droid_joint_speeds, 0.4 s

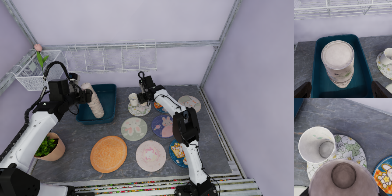R joints 23 132 119 -40 -1 1, 545 -67 120, 54 25 -80, 39 -92 -2, 69. L joints -5 86 80 -26 1 0, 456 264 290, 84 -9 -53, -9 -100 2, 84. Camera -63 -49 818, 65 -4 -76, -6 -100 0

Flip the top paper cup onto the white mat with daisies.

[0.00, 0.00, 0.01, -0.01, 0.00, -0.01, 0.32, 0.00, -0.01, -0.01, 0.01, -0.01, -0.02, 0.09]
